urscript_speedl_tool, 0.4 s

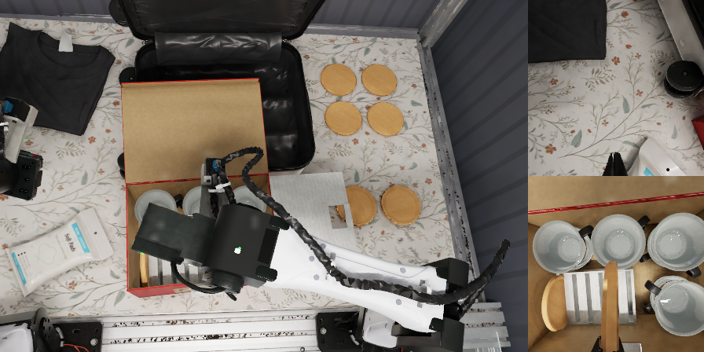R -13 658 157, -13 92 38, 99 12 5, 7. L -311 704 278, 13 83 55, 98 -1 -22, 0. Camera 886, 11 93 36, 99 -12 0

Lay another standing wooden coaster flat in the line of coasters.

speedl(in_tool([0.067, 0.128, -0.004, 0.10, 0.21, 0.43]), a=5) # right
rq_move(255) # right
speedl(in_tool([0.000, 0.000, 0.000, 0.00, 0.00, 0.00]), a=5) # left
rq_move(255) # left
